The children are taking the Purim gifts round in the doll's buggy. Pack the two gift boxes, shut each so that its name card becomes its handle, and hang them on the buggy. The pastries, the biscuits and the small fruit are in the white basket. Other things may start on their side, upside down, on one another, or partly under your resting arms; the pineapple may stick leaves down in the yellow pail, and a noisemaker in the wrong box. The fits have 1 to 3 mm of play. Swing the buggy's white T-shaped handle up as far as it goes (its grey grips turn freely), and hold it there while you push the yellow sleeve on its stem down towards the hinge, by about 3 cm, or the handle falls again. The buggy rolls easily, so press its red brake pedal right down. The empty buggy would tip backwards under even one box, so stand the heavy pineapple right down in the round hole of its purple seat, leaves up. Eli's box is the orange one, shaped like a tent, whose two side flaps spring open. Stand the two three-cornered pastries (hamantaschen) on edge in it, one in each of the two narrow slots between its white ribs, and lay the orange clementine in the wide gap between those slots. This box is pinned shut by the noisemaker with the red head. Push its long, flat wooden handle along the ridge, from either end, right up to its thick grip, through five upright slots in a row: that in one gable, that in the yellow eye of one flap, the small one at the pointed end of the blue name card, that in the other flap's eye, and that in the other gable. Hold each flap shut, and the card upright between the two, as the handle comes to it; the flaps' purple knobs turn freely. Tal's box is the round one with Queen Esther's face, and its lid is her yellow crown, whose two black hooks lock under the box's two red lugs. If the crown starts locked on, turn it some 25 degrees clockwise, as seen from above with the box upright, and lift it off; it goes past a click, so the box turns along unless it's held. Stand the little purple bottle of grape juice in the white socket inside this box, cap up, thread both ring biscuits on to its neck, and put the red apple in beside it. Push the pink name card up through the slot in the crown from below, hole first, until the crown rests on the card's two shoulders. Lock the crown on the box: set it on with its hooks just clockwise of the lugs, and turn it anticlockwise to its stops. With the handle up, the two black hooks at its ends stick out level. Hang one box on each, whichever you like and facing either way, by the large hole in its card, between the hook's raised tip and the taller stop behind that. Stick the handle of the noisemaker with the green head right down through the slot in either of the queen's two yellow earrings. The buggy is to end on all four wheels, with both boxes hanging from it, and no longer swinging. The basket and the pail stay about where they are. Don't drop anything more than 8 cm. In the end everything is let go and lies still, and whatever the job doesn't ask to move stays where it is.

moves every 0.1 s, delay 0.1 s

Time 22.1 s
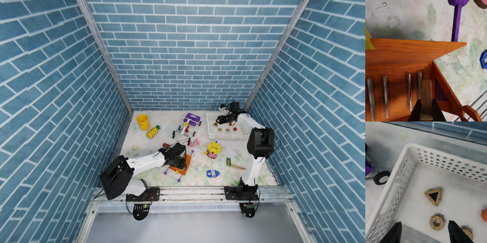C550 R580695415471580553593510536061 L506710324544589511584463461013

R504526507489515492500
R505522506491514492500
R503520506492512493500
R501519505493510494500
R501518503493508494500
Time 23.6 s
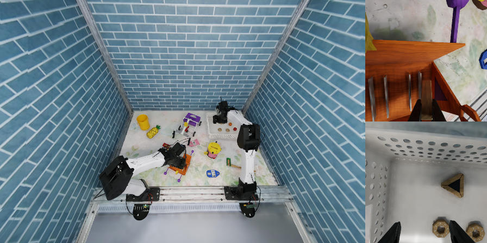C550 R579707420496591541600501508064 L506710324545589512584463461013

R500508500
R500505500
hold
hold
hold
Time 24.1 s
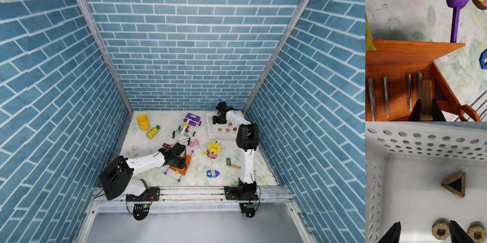C550 R579709420498592539600499507064 L506710324545589512584463461013

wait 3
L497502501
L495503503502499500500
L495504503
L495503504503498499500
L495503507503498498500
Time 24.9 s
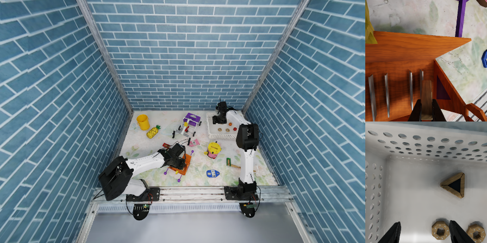C550 R579709420498592539600499507064 L505711323545589512584463461013

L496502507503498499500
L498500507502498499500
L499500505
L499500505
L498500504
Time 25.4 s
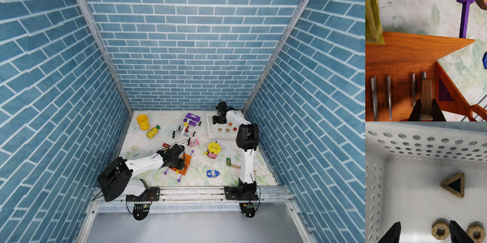C550 R579709420498592539600499507064 L505712324546588514584462461013

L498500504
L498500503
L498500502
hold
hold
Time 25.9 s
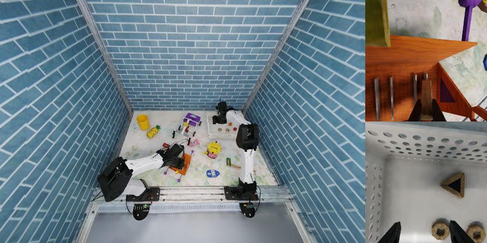C550 R579709420498592539600499507064 L505712325546588515584462462013

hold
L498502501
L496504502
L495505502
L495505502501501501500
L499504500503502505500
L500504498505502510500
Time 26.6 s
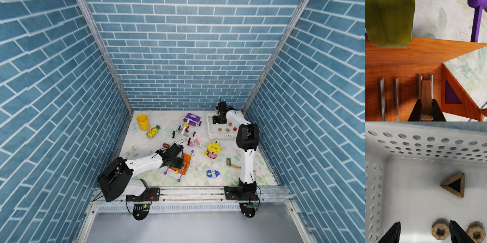C550 R579709420498592539600499507064 L503713326545588516585463462013

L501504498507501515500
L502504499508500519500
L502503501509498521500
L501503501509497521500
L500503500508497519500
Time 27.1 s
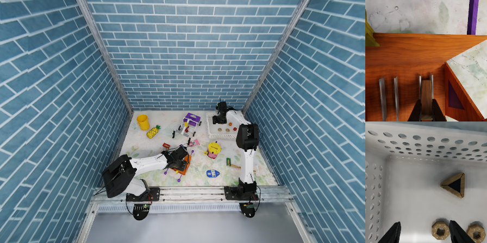C550 R579709420498592539600499507064 L505714325530593523588483456013

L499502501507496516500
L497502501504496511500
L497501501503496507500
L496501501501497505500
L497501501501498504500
